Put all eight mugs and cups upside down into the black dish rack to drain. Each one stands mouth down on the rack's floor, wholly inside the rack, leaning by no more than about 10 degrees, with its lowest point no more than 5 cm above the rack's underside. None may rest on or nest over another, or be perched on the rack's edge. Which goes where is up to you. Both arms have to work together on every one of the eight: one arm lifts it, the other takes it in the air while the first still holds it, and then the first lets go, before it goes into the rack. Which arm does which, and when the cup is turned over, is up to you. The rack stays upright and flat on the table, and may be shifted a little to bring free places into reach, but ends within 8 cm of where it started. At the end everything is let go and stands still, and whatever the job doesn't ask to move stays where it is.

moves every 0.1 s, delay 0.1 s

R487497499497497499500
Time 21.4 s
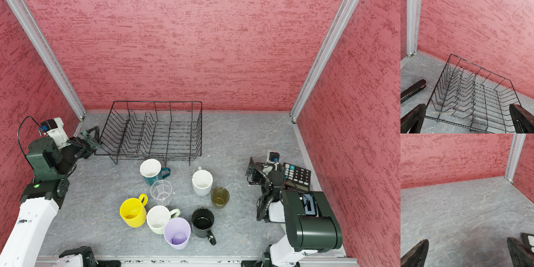C551 R572696379505523597599508493098 L409648373503525597589455509099

R474493498495494497500
R463487497493491495500
R458483498492490494500
R461486498490491494500
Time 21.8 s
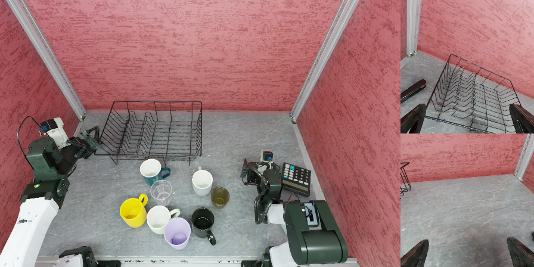C551 R564694377498527596600506500098 L409648373503525597589455509099

R462492497488492493500
R462496495487493493500
R461496494487492492500
R474496496490495494500
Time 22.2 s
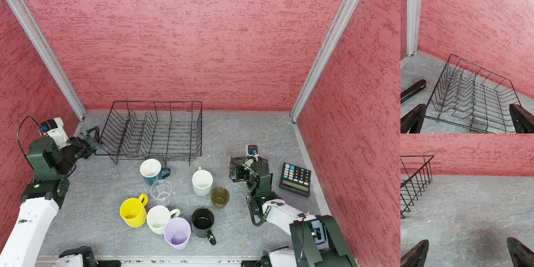C551 R549690377488536593599501513098 L409648373503525597589455509099

R475493496491495494500
R472490496491495494500
R461485495491492493500
R471485497494494495500
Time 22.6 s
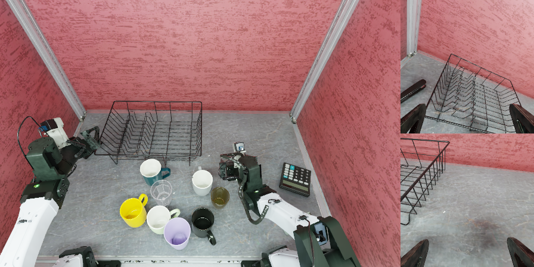C551 R538689375482546587598497521098 L409648373503525597589455509099

R473488496493495495500
R472493495490494494500
R462490495489492493500
R471492497492494495500
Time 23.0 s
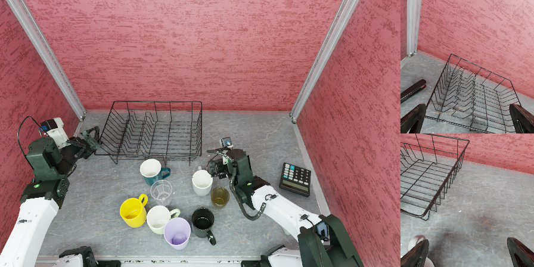C551 R527684374477553582595494531098 L409648373503525597589455509099

R472497495491494494500
R470501494490494493500
R460498495489492493500
R470496496492494495500
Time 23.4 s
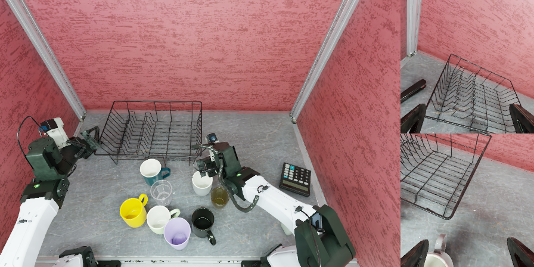C551 R516683373473561574591492540098 L409648373503525597589455509099

R472498495492494495500
R469502494491493495500
R458503494489491494500
R467502494492493496500
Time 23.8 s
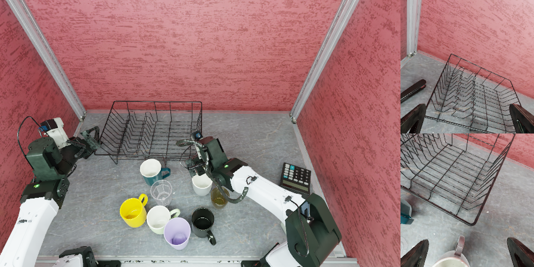C551 R505682373470568567587491548098 L409648373503525597589455509099

R468503493491492496500
R466504492490492496500
R456502493489490495500
R465503492491492496500
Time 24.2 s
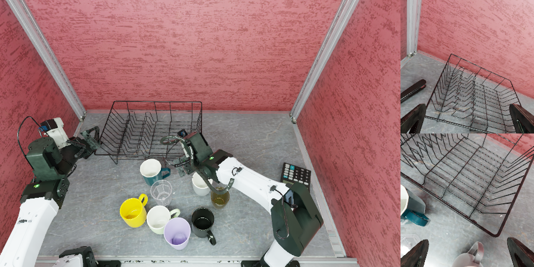C551 R494683372469575559582490556098 L409648373503525597589455509099

R467505489490491496500
R467506489489491495500
R458505491488489494500
R466505490490491495500
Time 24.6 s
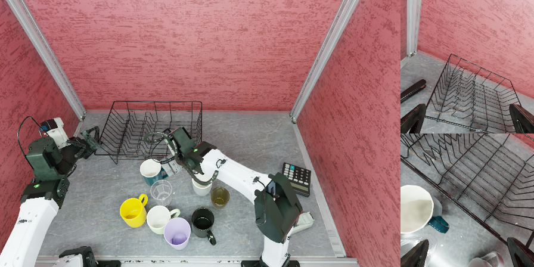C551 R482683372467580550577493564098 L409648373503525597589455509099

R469507487489490494500
R473508486489491494500
R470506489490491494500
R473508487491491494500
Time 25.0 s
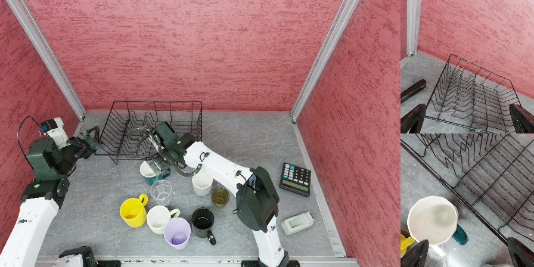C551 R470683371466585540571495570098 L409648373503525597589455509099

R483508487492492495500
R487508488492493495500
R490506489493495496500
R488505491494495496500
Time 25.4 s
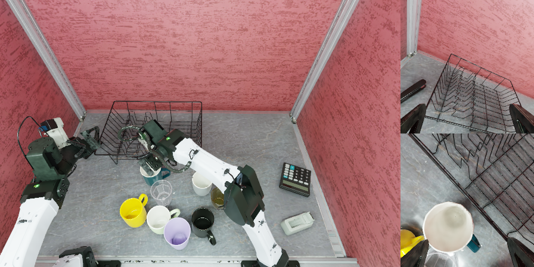C551 R464684370466588533566497575098 L409648373503525597589455509099

R489507489494495496500
R489507490495495496500
R490507490495495497500
R491507490495496497500
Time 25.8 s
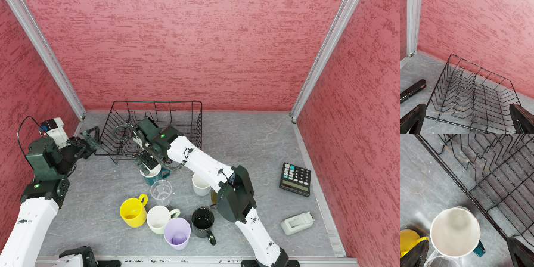C551 R460684370467590530564498577098 L409648373503525597589455509099

R492507491495496497500
R494506491496497497500
R497507491496497498500
R499507491497498498500
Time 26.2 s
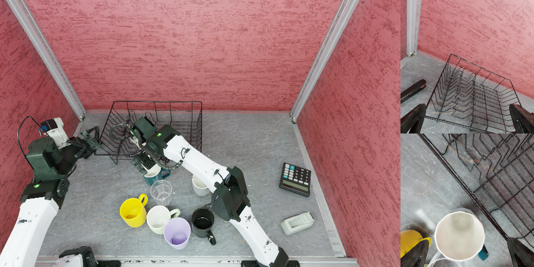C551 R458685369467590527563499578098 L409648373503525597589455509099

R498505493497498498500
R498505493498498498500
R498505494498498499500
R498505494498498499500
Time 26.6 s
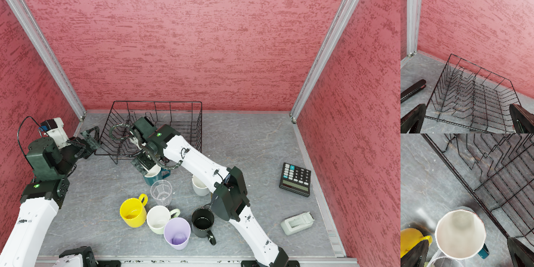C551 R458685369468591527563499578098 L409648373503525597589456509099

R498506494498498499500
R498505494498498499500
R498505494498498499500
R498505494498498499500
R498505494498498499500
R498505494498498499500
R498505494
R499505495
R499505497
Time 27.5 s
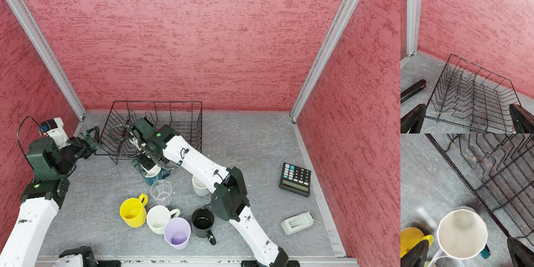C551 R458685368467591526562500579098 L409648373503525597589456509099

R501505498
R501505499
R501505499
R501505499
R501505499
R500504499
R500504499
R500504499
R500503499
R499509498
R497515497
R496525497
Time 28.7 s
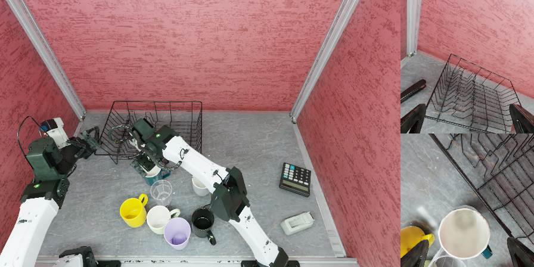C551 R458687367469592524561500579098 L409648373503525597589455509099

R493525499
R492520502503501504500
R491511505505501506500
R490499508506501508500
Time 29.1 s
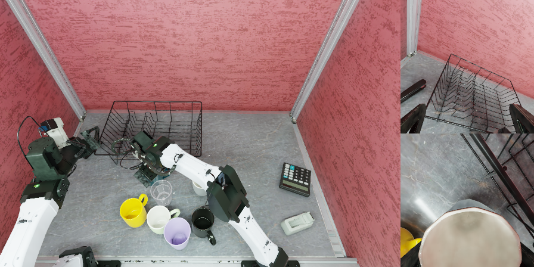C551 R459703364475595519560500580098 L409648373503525597589455509099

R490490509506501508500
R490480509507501509500
R492476508506501508500
R494476507505502507500
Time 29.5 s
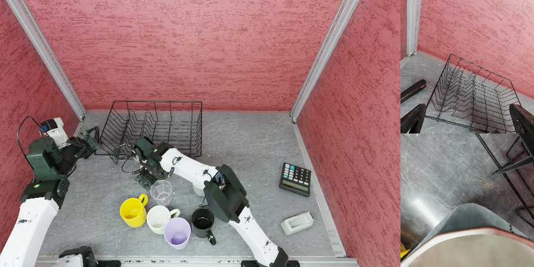C551 R459708364474595520560500580098 L409648373503525597589456509099

R494475507505502507500
R495475507505502506500
R495475507505502506500
R495476507505502506460
R495476507505502506460
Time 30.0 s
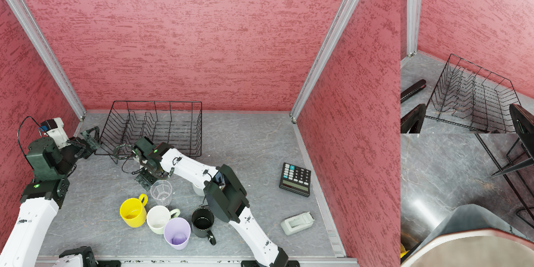C551 R458708364473594520560500580089 L409648373503525597589456509099

R495476506505501506460
R495476506504501506460
R495476506505501506460
R495476507505502506460
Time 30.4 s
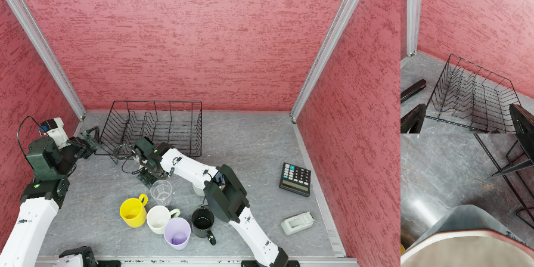C551 R458708364473594520560500580078 L409648373503525597589456509099

R495464507505502506490 L504500500499501497500
R495453506505501506490 L508501500497503494500
R495438507506501508490 L512501501495505490500
R493426508507501510490 L515499501495506488500
R493428508507501511490 L516495502496506488500
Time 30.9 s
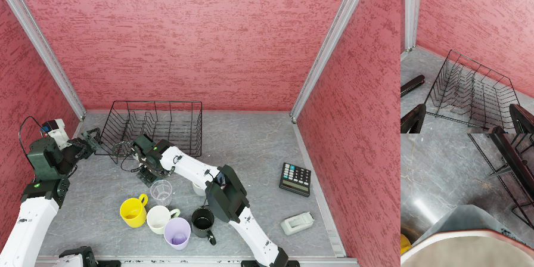C551 R458703364473594520560500580078 L410650373505528596587452509099

R495427506508501512490 L517491501497506487500
R497428505509501514490 L519491501496507487500
R499423504510500515490 L520491501496507486500
R498427505510500515490 L516492501497506489500
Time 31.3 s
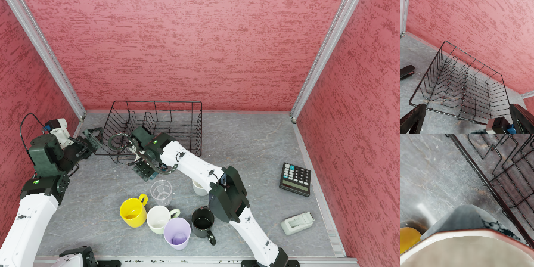C551 R457693365469593522560501580079 L414651373513532594581443509099

R497431506510501515490 L511492500499504493500
R500424508511501518490 L512492500498505492500
R504416510512501522490 L516490501497506489500
R504423509511500521490 L514489502498505491500
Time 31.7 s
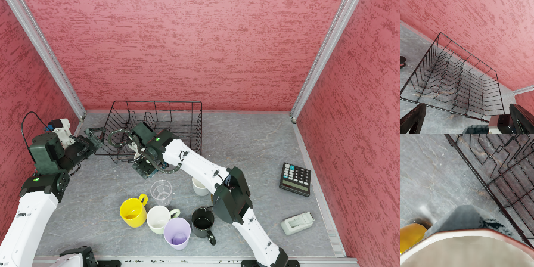C551 R457686364465591523559502581079 L417651373519535592577437508099

R504421510512500522490 L515490501498505490500
R509423515512501525490 L517491500497506489500
R516425515511501527490 L519492501496507486500
R519426515510501527490 L519491501496507487500
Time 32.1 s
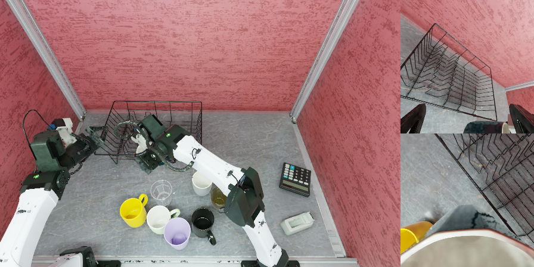C551 R461676364456586525559507580079 L420651373525537590571430508099

R509429515511500524490 L515491501498506490500
R508427515514499528490 L518490500497507488500
R513430513515498531490 L522490501496508485500
R515434509518497533490 L526490501494509482500
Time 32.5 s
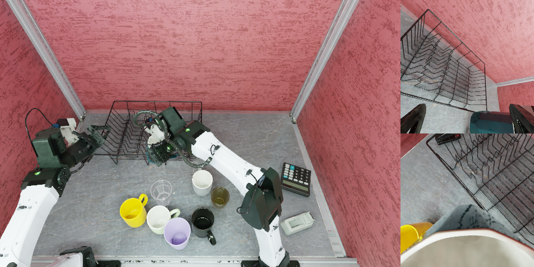C551 R469670368446580527560515578079 L424652374533538587564423509099

R511428511524497536490 L528490501493510480500
R499427514525498531490 L521490500496508485500
R490428513522497526490 L514489499498505490500
R489427512524497527490 L516488499498506489500
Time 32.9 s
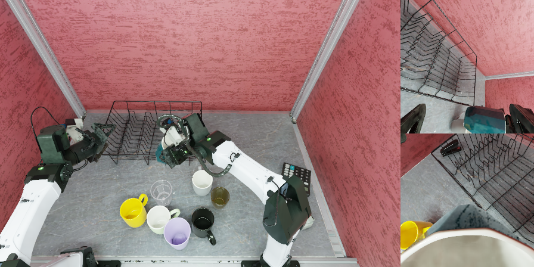C551 R477669368434569531559521578079 L429652374544538581552415511099

R496431510526497530490 L522489500496508486500
R504433508528498533490 L527489501494510483500
R506427510531498535490 L530488502493511482500
R502421513529499531490 L522485502496509487500
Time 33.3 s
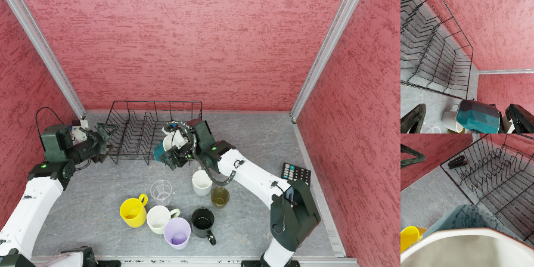C551 R477669368425556535554522581079 L434654374553538576542410515099

R497417511526499526490 L515483501500506491500
R494417507523498522490 L508483500502504495500
R496424504520498519490 L506485500503503497500
R502428502523498523490 L513486501500505493500
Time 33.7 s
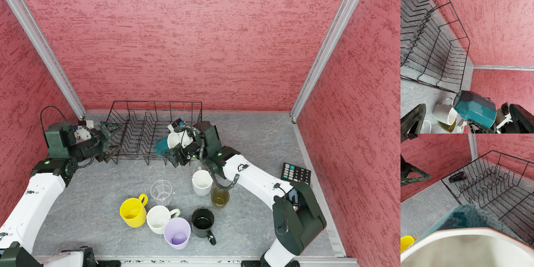C551 R478665371420544540552520583079 L438653374559537572535408518099

R507429503526499527490 L521486501497508488500
R511428503530499532490 L527487502495511484500
R509425504527500528490 L522487502497509487500
R506420504525500524490 L514485501499506492500
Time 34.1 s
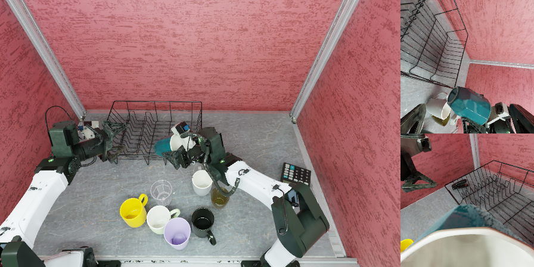C551 R479667371415532542550520584079 L442654374566535566528406522099

R502418501523499520490 L508483500502504495500
R502424499521499518490 L506483501503503497500
R507428499524499522490 L513486501500505493500
R512428500528499527490 L521487501497508488500
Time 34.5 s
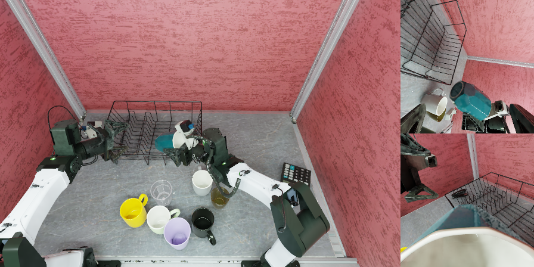C551 R479662373413522545549518585079 L444653374569533564524406523099

R516428499530499530490 L526488501495510485500
R514430500528500527490 L521488501496509487500
R512435500527500525490 L519487500496508488500
R511441498525500523490 L518487500497508488500
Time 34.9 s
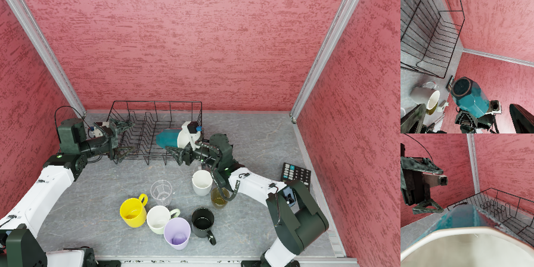C551 R481658374411504546546516587079 L449653375576529558515405528099

R512448496523500522490 L518488500497508489500
R511451496521500519490 L515490500498506491500
R512454496519500517490 L513491499498505492500
R512455496518501515490 L512492499499505493500
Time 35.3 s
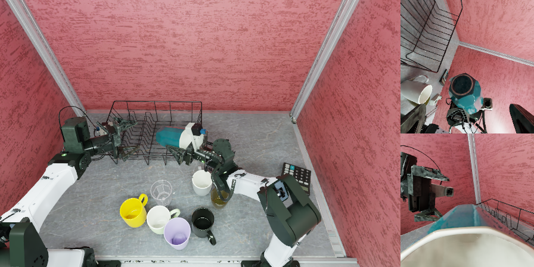C551 R482657375411491545544513589079 L453652375581525553508405532099

R512459495517501514490 L511494499498505493500
R511464495516501513490 L511497499497505494500
R510465496515501512490 L509499498498505495500
R510463496514502511490 L507499498499504496500
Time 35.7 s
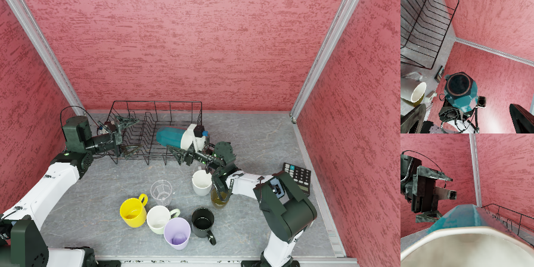C551 R482657374411486543542511590079 L455651375584521551504406533099

R510460496514502511490 L505499498499503497500
R511458496514502511490 L504499498499503498500
R510459497513502510490 L504499499499503499500
R510461497512502510490 L504500499500503499500
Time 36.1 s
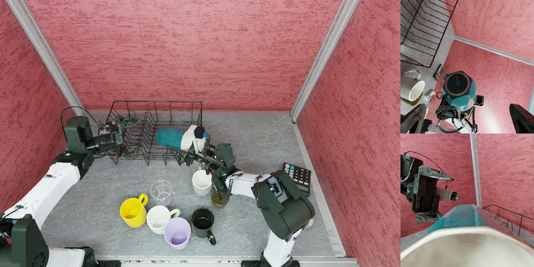C551 R482657374411484543542510590079 L456650375584520550503406533099

R510462497512502510490 L504499499
R510463497512502510490 L504499499
R510463497512502509490 L504498498
R510463497512502509490 L504498498
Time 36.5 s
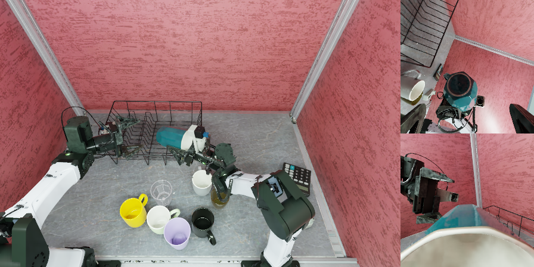C551 R482656374411483543542510590079 L456651375585520549503406534099

R510464498512502509490 L504498498
R510464498512502509490 L504498499
R510464498512502509490 L504499499
R510464498512502509490 L503498499
R509463497512502509490 L503498499
R508465497511502509490 L503498499
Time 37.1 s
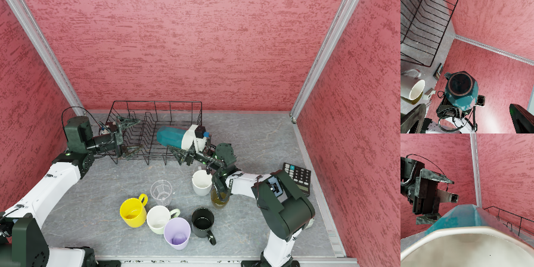C551 R483656374411482543542510590079 L456651375585520549503406534099

R506468496510502508490 L503498499
R506471496509501507490 L503498499
R506472497509502507490 L503498499
R505472497509502506490 L502498500
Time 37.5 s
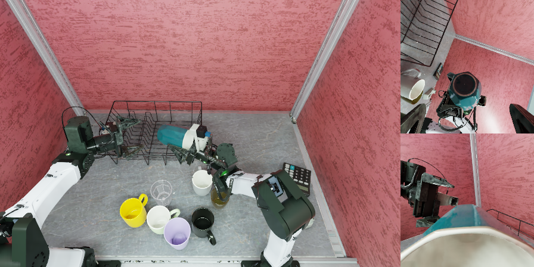C551 R483654374412480543542509590079 L456651375585520548503406534099

R505473497508502506490
R505473497508502506490
R505473497508502506490
R505473497508502506490
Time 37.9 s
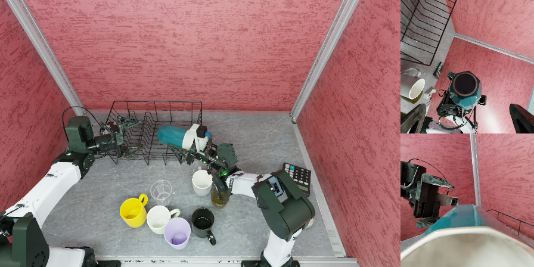C551 R483654374412480543542509590079 L457651375586520548503406534099

R505473497508502506490
R505473497508502506490
R505474497508502506490
R505477498507501505490
R504480498506501504490
R503483498504501503490
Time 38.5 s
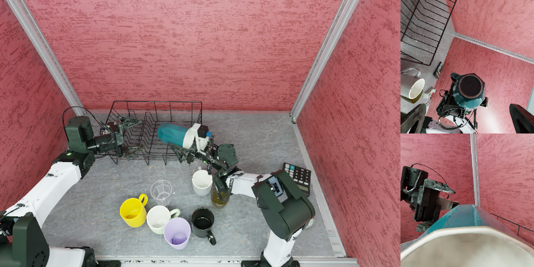C551 R484651374413476543542506590079 L457651375586520547503406534099

R502485499503501503490
R502486499503501503490
R503486499503501503490
R503486499503501502490
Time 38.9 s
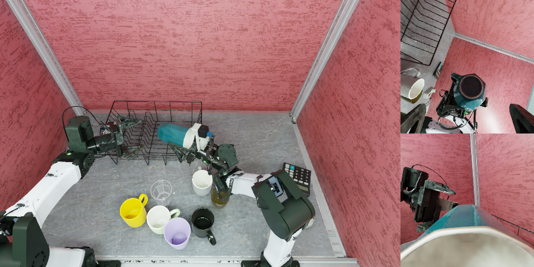C551 R484651374413475543543506590079 L457650375586519547503406534099

R502486499503500502490
R502487499503500502490
R501491499502500502490 L505497500499500499500
R501495500501500501490 L510494500498499499500
R501494500 L518493502
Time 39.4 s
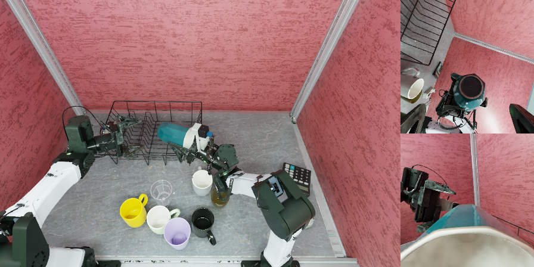C551 R484651374413475543543506590079 L457650375586519547502406534099

R501495500 L523493505498498499500
R501495500 L527498510498497499500
R501495500 L528503515498496499500
R501495500 L519504514498495500500
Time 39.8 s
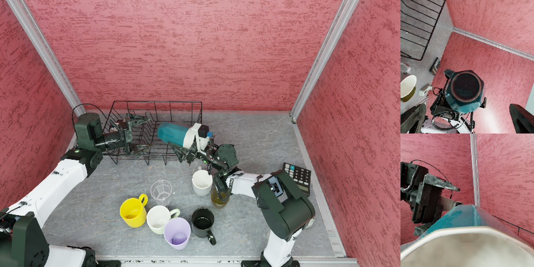C551 R484651374413475543543506590079 L466648375588519544502406535099

R501494500 L516503514499495500500
R501495500 L513500513501495500500
R501495499 L515499512502496500500
R501495499 L511501509501496501500
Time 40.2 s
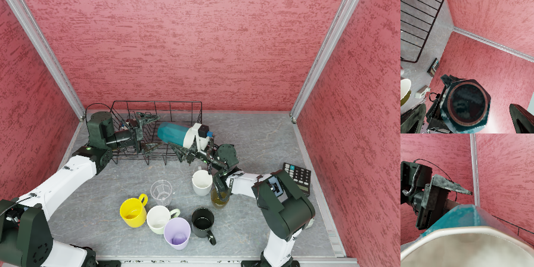C551 R484651374413475543543506590079 L473649377588519544502407537099

R500495499 L508500507501496501500
R501495499 L507499506501496500500
R501495499 L508499505501496500500
R501495499 L508501505500496500500
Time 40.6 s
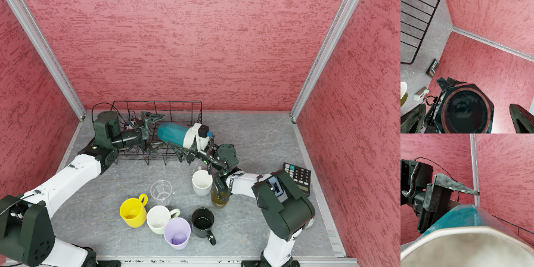C551 R484651374413475543543506590079 L477649378587519545502407536099

R500495499 L505501505500497501500
R500495499 L504499504500497501500
R500495499 L504499503500497501500
R500495499 L504501501500497501500
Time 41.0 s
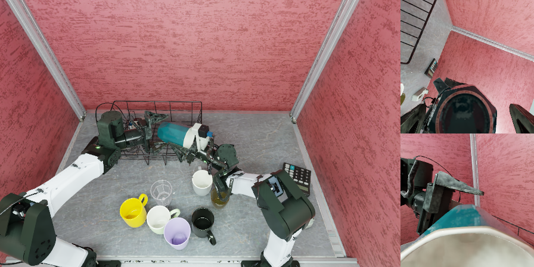C551 R484651374413475543543506590079 L480649378587519545502407536099

R501495499 L502503501499497501500
R501495500 L499503503499497501500
R500495500 L498503503499497501460
R501495500 L498503503499497501460
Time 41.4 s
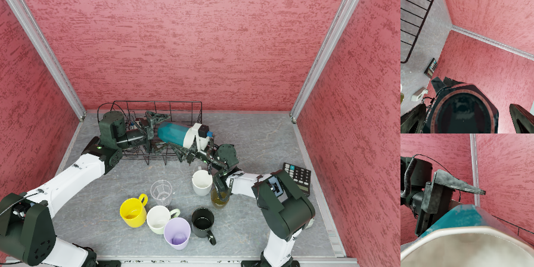C551 R484650374413474543543506590079 L481649378587519544502407536090

R500497499 L498501503500497500460
L497500503501497500460
L497500503501497500460
L497500503501497500460
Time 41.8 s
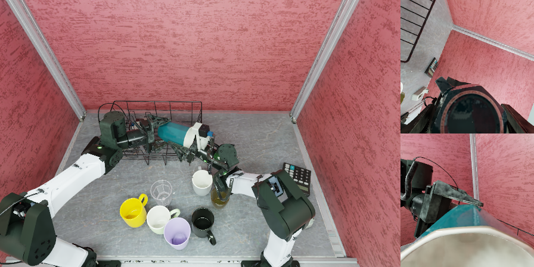C551 R484650374414474543543506590079 L481649378587520544502407537078

L497500503501497500490
L497500503501497500490
L497500503501497500490
L497500503501497500490
L497500503501497500490
L497500503501497500490
L497500503
L498500502
